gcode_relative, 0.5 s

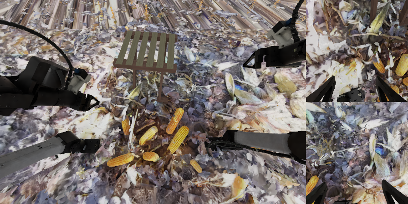R 278 -432 316, 48 -1 -88, 1 -100 2, 93. L 175 272 213, 37 -24 -90, -37 -93 9, 73. Camera -34 -1 621, 44 -1 -90, -1 -100 1

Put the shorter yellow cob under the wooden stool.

T2 G91 G1 X-35.5 Y-48.8 Z-36.0 A-3.3 B-1.2 C-6.8 S72.6
